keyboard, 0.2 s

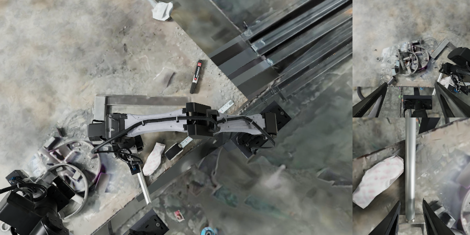R -152 1183 75, 8 92 -37, -94 -5 -34, 41. L -344 905 -48, -32 88 35, 76 1 65, 92. Camera 1210, 0 99 17, 100 0 0

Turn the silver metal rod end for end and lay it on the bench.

R> d1 f10 s4 l1 x1
